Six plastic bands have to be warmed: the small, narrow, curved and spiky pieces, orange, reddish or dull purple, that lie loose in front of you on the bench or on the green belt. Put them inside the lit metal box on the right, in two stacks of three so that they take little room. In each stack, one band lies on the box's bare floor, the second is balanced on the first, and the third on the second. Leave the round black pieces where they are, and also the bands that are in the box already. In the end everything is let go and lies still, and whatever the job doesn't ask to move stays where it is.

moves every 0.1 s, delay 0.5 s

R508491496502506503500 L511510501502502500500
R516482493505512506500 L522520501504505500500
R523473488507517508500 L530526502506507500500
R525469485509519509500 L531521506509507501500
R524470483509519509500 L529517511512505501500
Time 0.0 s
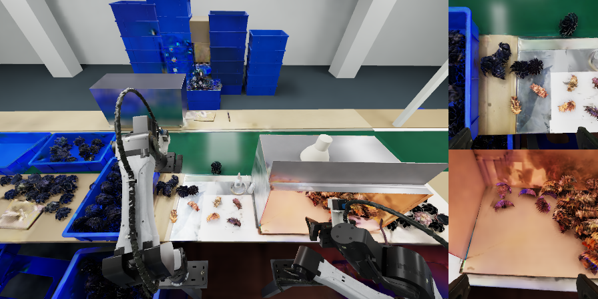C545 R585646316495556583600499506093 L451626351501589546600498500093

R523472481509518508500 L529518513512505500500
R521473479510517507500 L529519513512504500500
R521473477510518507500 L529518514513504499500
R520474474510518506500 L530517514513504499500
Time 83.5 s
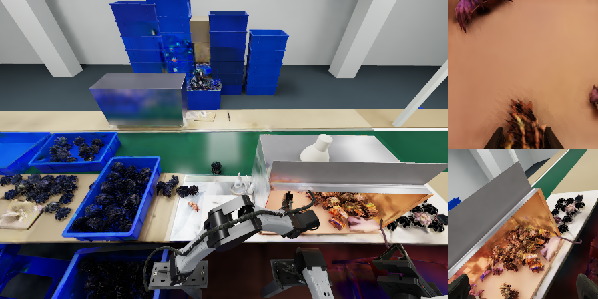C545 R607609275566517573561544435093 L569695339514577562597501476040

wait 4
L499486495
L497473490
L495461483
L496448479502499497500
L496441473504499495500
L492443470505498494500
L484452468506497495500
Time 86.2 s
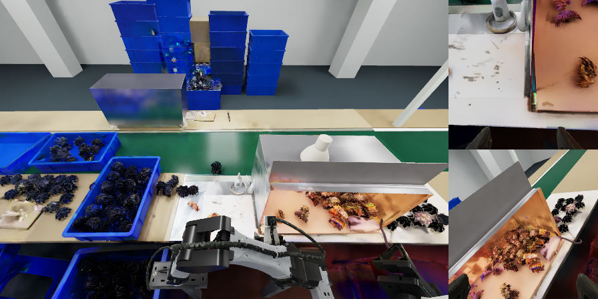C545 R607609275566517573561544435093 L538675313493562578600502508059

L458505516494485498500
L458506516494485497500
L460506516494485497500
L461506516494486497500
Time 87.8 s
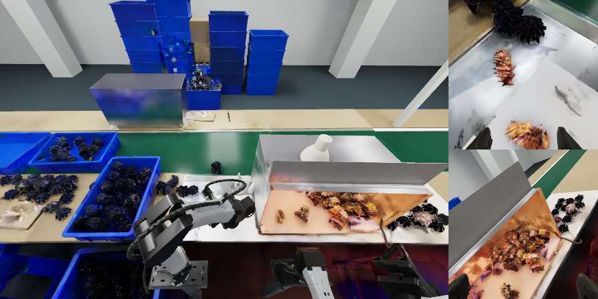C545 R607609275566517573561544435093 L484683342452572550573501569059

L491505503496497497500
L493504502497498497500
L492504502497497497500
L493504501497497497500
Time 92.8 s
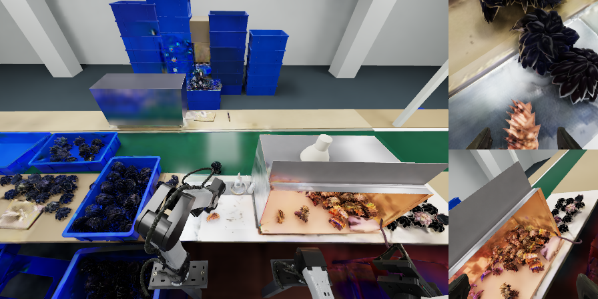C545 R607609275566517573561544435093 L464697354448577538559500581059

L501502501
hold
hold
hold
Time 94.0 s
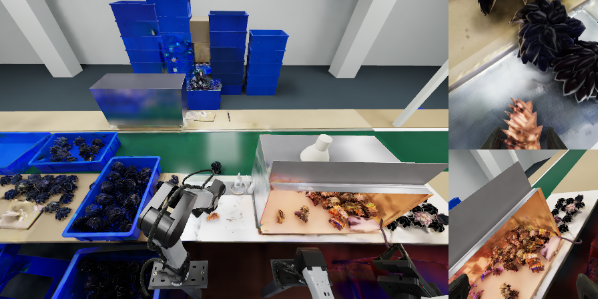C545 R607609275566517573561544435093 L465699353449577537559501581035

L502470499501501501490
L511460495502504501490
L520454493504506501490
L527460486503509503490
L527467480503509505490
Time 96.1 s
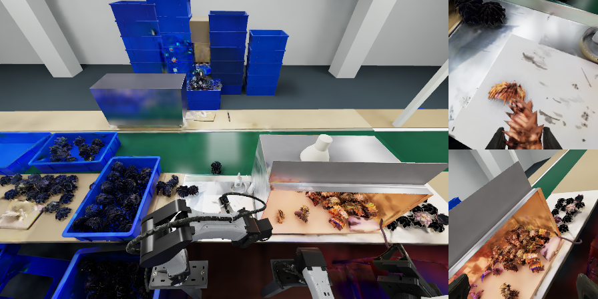C545 R607609275566517573561544435093 L506679328470569566592502540035

L538487485508513502490
L538487485508514501490
L539487487508514501490
L542487489507515501490
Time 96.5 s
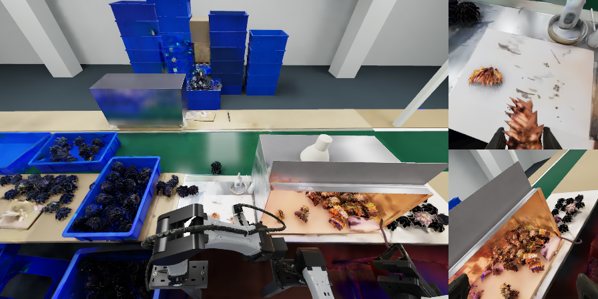C545 R607609275566517573561544435093 L519678321480565574597501525035

L547488492506515500490
L549488495505516500490
L550489501504516500490
L550491506503517500490
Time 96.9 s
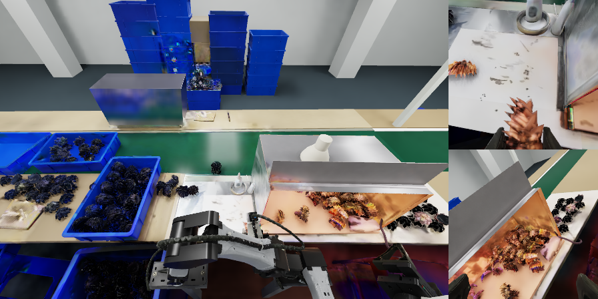C545 R607609275566517573561544435093 L531677315490562578599501512035

L548493516500515500490
L546494525498513500490
L542496533495510500490
L539499534492509500490
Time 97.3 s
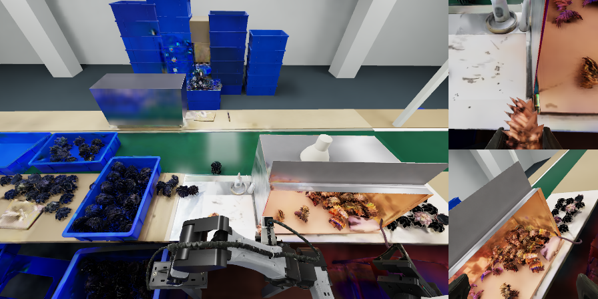C545 R607609275566517573561544435093 L545676312502562579600501497035

L536503533491509500490
L535504533490510500490
L527502520493509499490
L526503518493508499490
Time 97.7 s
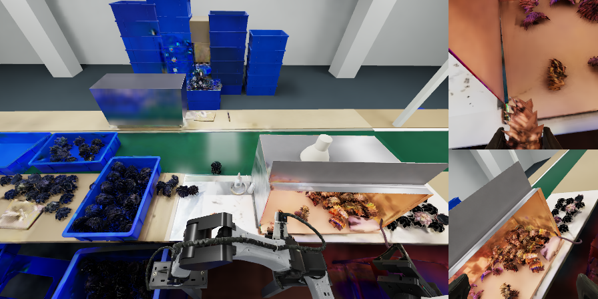C545 R607609275566517573561544435093 L554676319508563577599502488035

L524503516494506499490
L526503518494506498490
L520502515495504498490
L516503511496503497490
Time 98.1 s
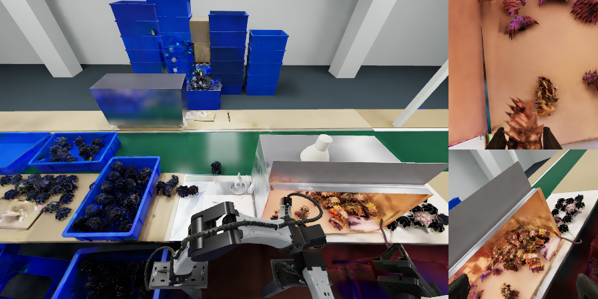C545 R607609275566517573561544435093 L561679331509571570598504483035

L515503507498502497490
L515504506498501497490
L515504506499501496490
L514502507499500496490
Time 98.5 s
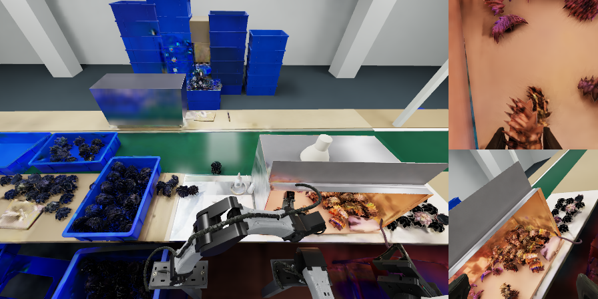C545 R607609275566517573561544435093 L564682336511575565598505478035

L513501507500500495490
L513501507500500496490
L513500507500500495490
L512498506500500496490
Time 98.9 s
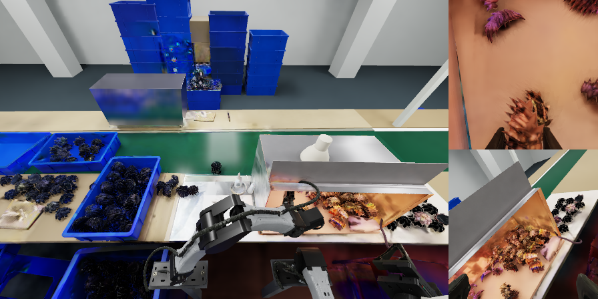C545 R607609275566517573561544435093 L566685337511578562597505477035

L512496505500500495490
L512494504501500495490
L512494503501500495490
L511494503501500496490
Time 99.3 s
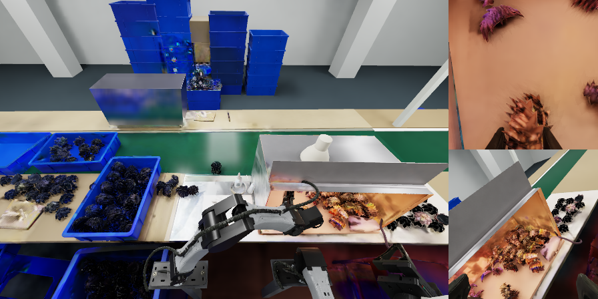C545 R607609275566517573561544435093 L566687338510578561597505477035

L511494503501500496490
L509494503501500496490
L506497502
L503499501
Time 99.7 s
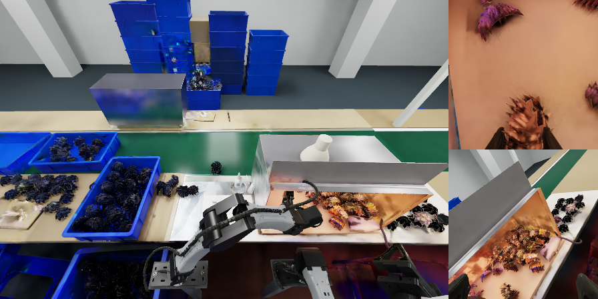C545 R607609275566517573561544435093 L567688338511579561597505477035

hold
hold
hold
hold
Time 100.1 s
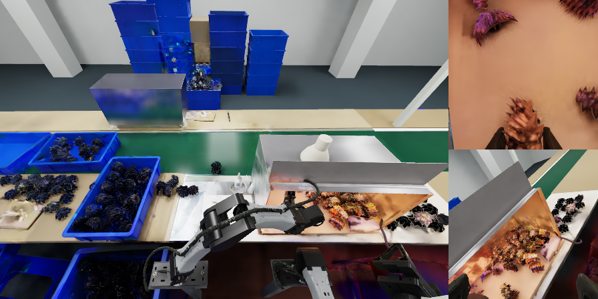C545 R607609275566517573561544435093 L569686339513578562597502477035

hold
L499502500
L498504500
L498506500
L497509500
L496510499
L495512498
L494512498
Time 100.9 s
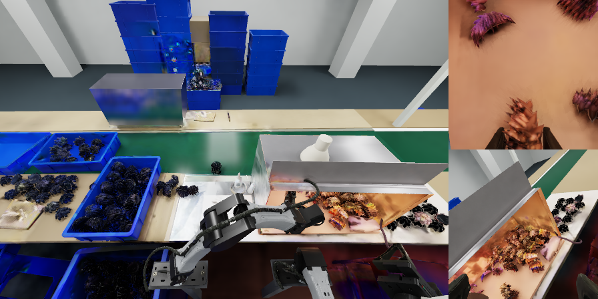C545 R607609275566517573561544435093 L570686339514577562597501477035

L493512498
L492511498499500503490
L492510497499500503490
L492510497499500503490
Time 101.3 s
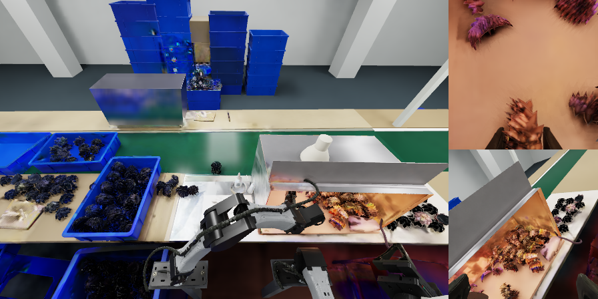C545 R607609275566517573561544435093 L571686340515577562597499477035

L492510497499500503490
L492510497499500503490
L494507498
L497504499
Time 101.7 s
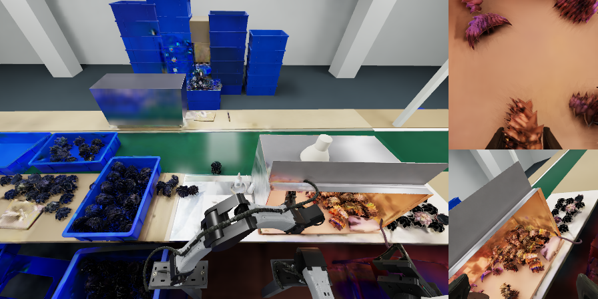C545 R607609275566517573561544435093 L571687340515577562597499477035

hold
hold
L499500500500500500524
L500500500500500500524
L500500500500500500520
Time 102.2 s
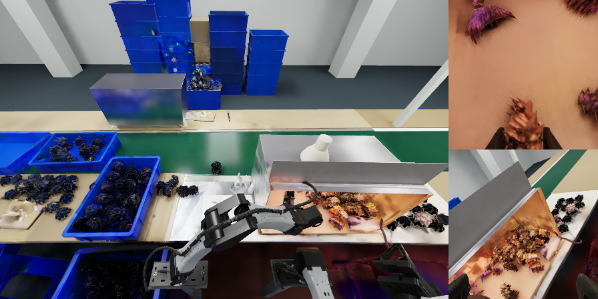C545 R607609275566517573561544435093 L569689339514578562597501477035

hold
hold
hold
hold
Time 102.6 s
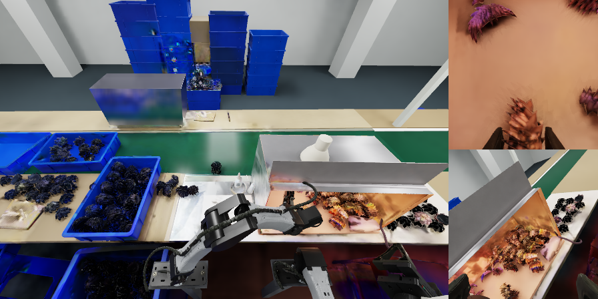C545 R607609275566517573561544435093 L569689339513578562597502477057

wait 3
L499486495
L498472490
L496461483501501500500
L497448477502502498500
L495444469504505495500
L491445466505506495500
L482457465506509495500
L474471465507511498500
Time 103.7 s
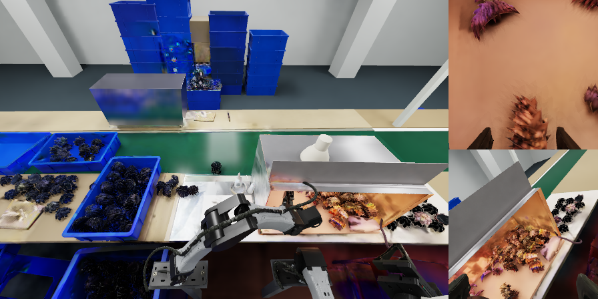C545 R607609275566517573561544435093 L567689338511579561597505477058

L469482468507514498500
L472482472508516496500
L473482476508518493500
L474482478507519492500
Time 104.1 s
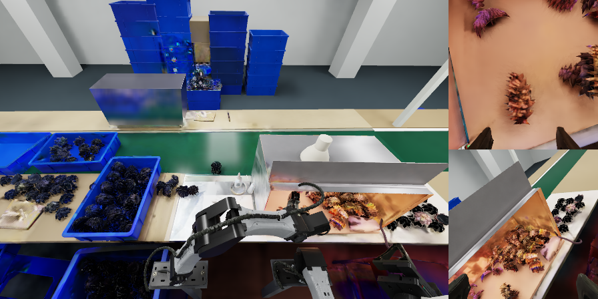C545 R607609275566517573561544435093 L567676327520577560595501469058

L473485482506520491500
L473488484505521492500
L472492488503521493500
L472494491502522493500
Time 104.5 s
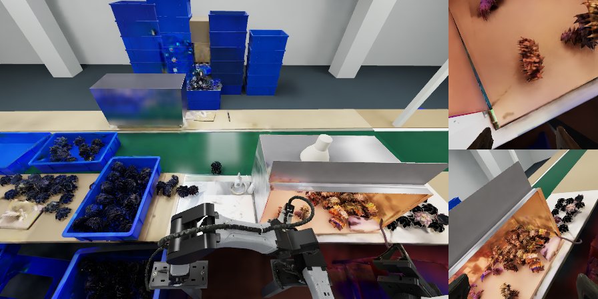C545 R607609275566517573561544435093 L554677316527576559589505454058

L472495497501520494500
L471496503500519495500
L472497507500519496500
L472499508500519497500
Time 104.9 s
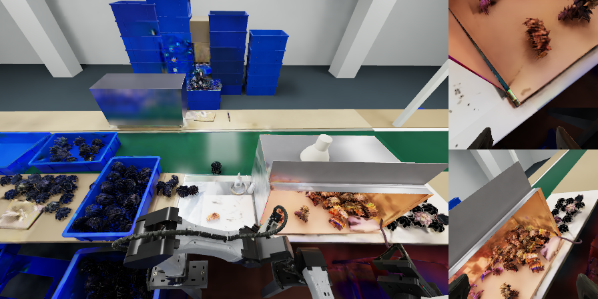C545 R607609275566517573561544435093 L540677311540573556578504438058

L472501509500519498500
L473502508499520499500
L472504507499521501500
L472506505498522502500
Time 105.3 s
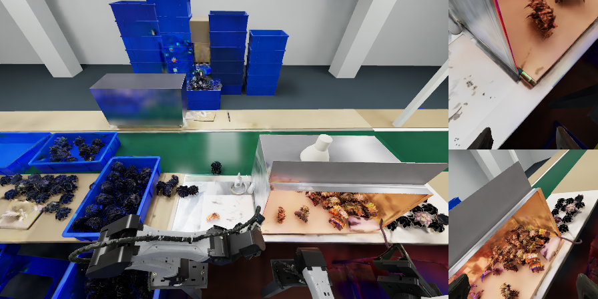C545 R607609275566517573561544435093 L527678313550572548569502427058

L473507503498523502500
L474508502498524501500
L475507502499525500500
L476505503499525499500
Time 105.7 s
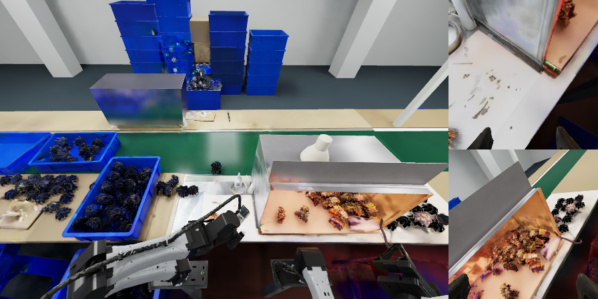C545 R607609275566517573561544435093 L515679320554572544563500422058

L478503505500526499500
L482494509503525497500
L492487508506522495500
L495486507507519495500
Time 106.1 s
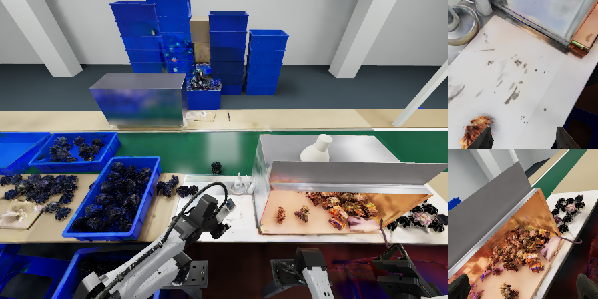C545 R607609275566517573561544435093 L502683327555575536556500417058

L496488505506517495500
L494490506504513496500
L495490506504511496500
L498490505504510496500
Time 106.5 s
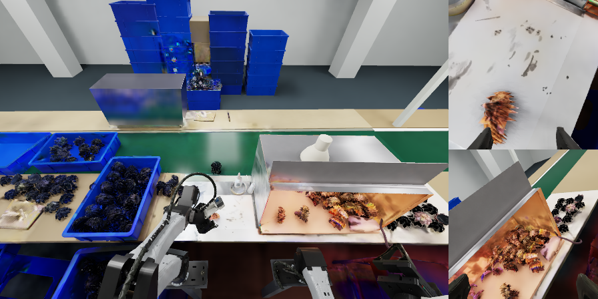C545 R607609275566517573561544435093 L491688330556580523544495411058

L501489503503507495500
L502489503503506495500
L501489503502505495500
L500489505502505496500
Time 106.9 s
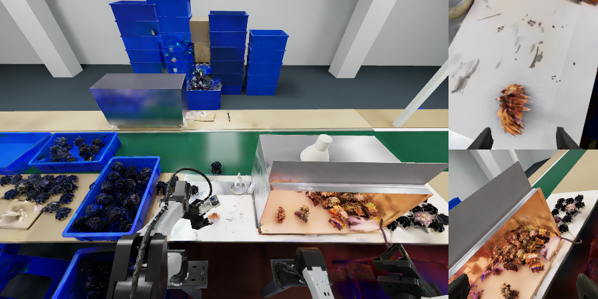C545 R607609275566517573561544435093 L487688332558579518534497406058

L500489505502505496500
L500489505502504496500
L502489503501503495500
L504489501501503495500
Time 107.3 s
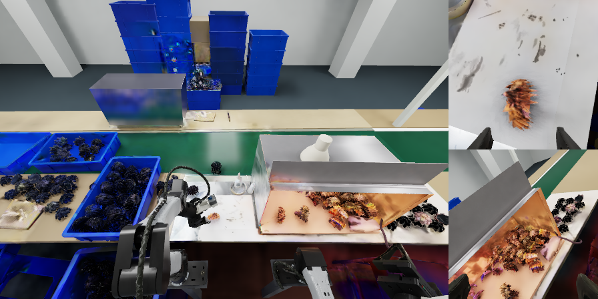C545 R607609275566517573561544435093 L485689334559579517530498405058

L506489500501502495500
L507488500501502495500
L507488501501501495500
L507488501501501495500
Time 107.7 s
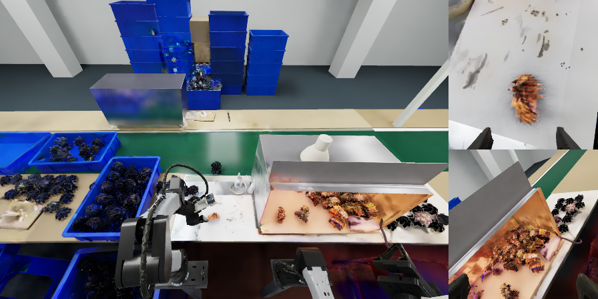C545 R607609275566517573561544435093 L482689335558580516527499404058

L506490501501501495500
L504493500501501497500
L503495499
L501497500
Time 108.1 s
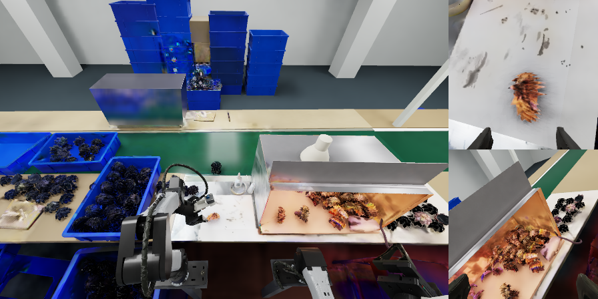C545 R607609275566517573561544435093 L483689335559579515526499404058

hold
hold
hold
hold
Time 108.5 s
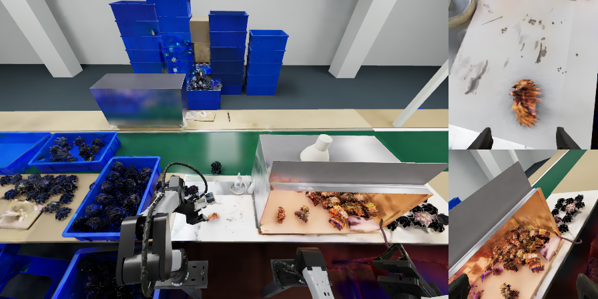C545 R607609275566517573561544435093 L484687335562577515526498403058

L504508499500497500507
L509515498500493500507
L512521499500494500500
L512524501499495500500
L508522507500495501500
L506522507500496502500
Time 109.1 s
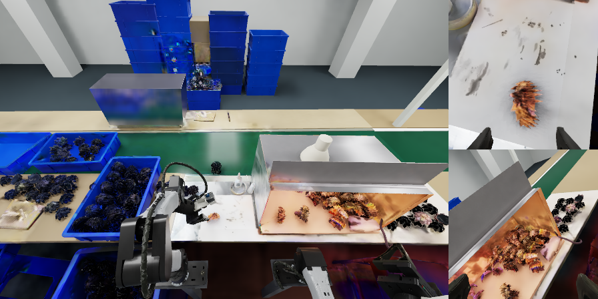C545 R607609275566517573561544435093 L484686335562577515526498403061

L503519504499496502500
L502518504499497503500
L501517503499497503500
L501518501499498503500
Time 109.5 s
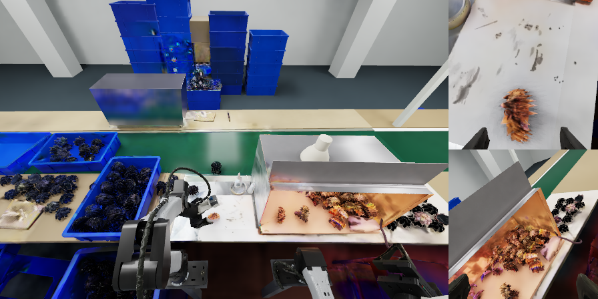C545 R607609275566517573561544435093 L489691335563576517528498404064

L500518499499497503500
L500518499499497504500
L500517499499498504500
L499517500499498504500
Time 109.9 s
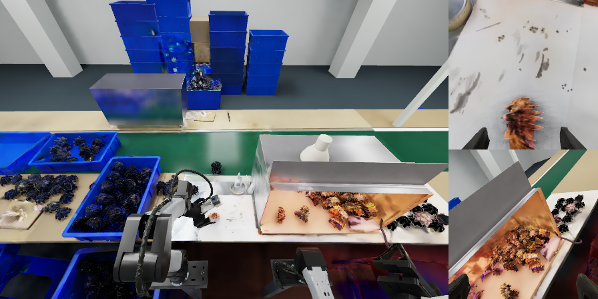C545 R607609275566517573561544435093 L491693336564575518529498404064

L497515500498498503500
L497513498498498503500
L496512498498498503500
L496510498499498503500
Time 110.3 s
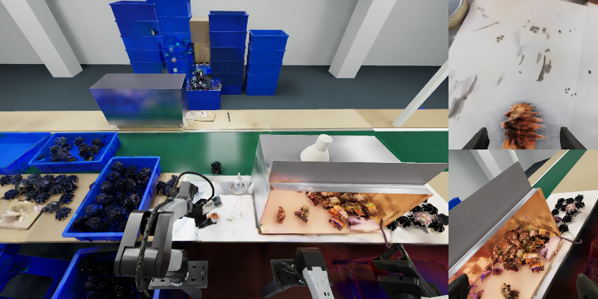C545 R607609275566517573561544435093 L492695336564575518529499404064

L496510497499498503500
L496511497499498503500
L497510497498498503500
L498507499499498502500
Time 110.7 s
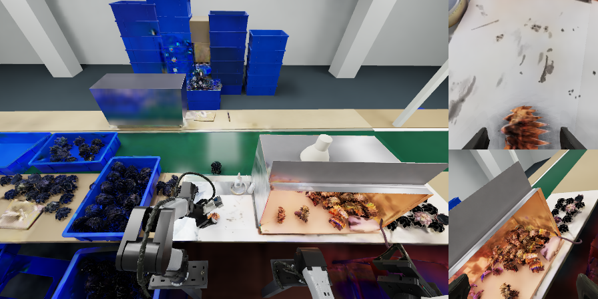C545 R607609275566517573561544435093 L493696337564575518529498404064

L499503500
hold
hold
hold
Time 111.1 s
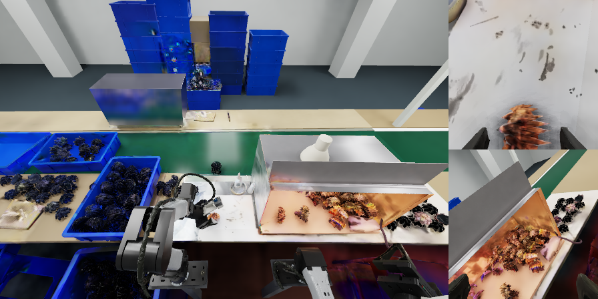C545 R607609275566517573561544435093 L492698336562576518530498405064

hold
L500499500500501500460
L500499500500501500460
L500499500500501500470
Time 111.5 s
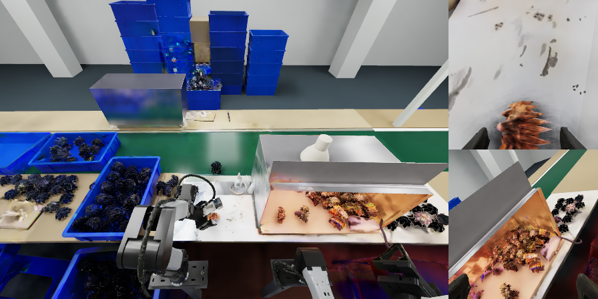C545 R607609275566517573561544435093 L492699336561577519532498405064

L500499500500500500476
L500499500500500500476
L500499500500500500476
L501484499
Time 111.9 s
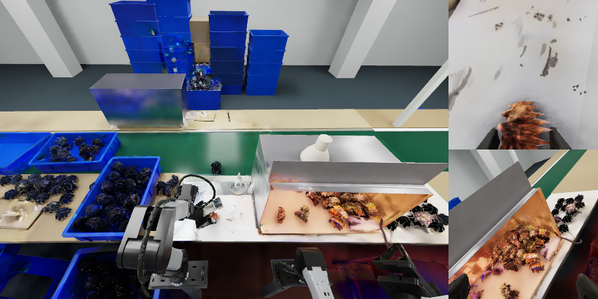C545 R607609275566517573561544435093 L492699336561577519532498405041

L502470499
L509459496501497499490
L515457492501494498490
L521466482498489498490
L523474478495485497490
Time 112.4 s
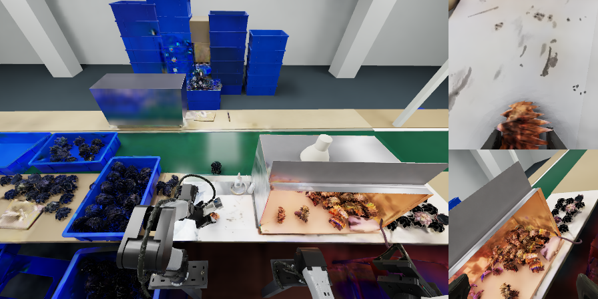C545 R607609275566517573561544435093 L492699336561577518532497405041

L526482477495482497490
L526490477494478497490
L526496480495476497490
L526495487497473497490
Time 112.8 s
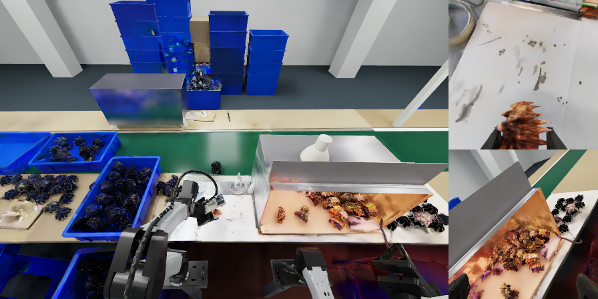C545 R607609275566517573561544435093 L497685334562575524532503405041

L527495493500470496490
L529492497503468495490
L530491500505467493490
L531490503506465492490
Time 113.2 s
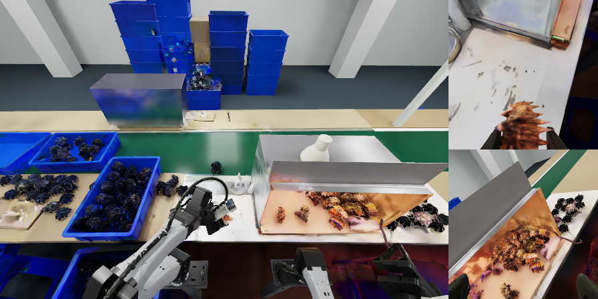C545 R607609275566517573561544435093 L508680322562574526538500408041

L533488505506465491490
L539480506508465488490
L544475507509466486490
L546474506509467485490
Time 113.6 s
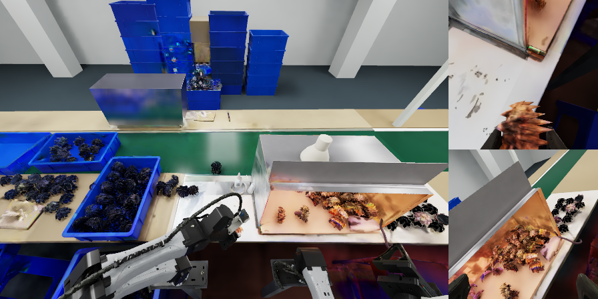C545 R607609275566517573561544435093 L519681312557575533550500414041

L546478507508467486490
L544482508507467488490
L541486514505467492490
L537489519504467495490
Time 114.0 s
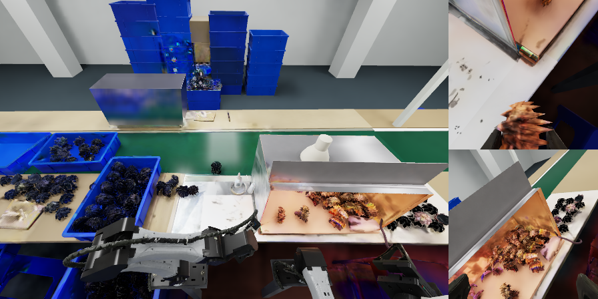C545 R607609275566517573561544435093 L528684308544577547568506427041

L531491527503469497490
L526494533502471499490
L518495541501475501490
L515495544500479503490
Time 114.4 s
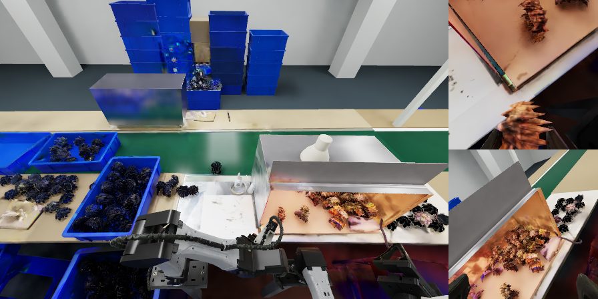C545 R607609275566517573561544435093 L545680307535572560585503447041

L514494544500485503490
L523493542499490499490
L513496528500495500490
L508499525499500503490
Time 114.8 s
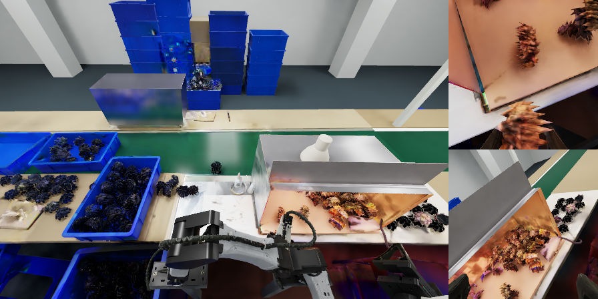C545 R607609275566517573561544435093 L558679315518573566596501473041

L507500523499503504490
L511499524498504504490
L509499522499503503490
L508504518499503502490
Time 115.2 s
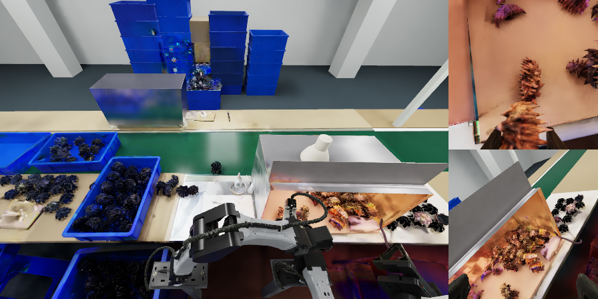C545 R607609275566517573561544435093 L565676327512574566599498484041

L506508514500503502490
L507510513500503502490
L508509514
L508508514
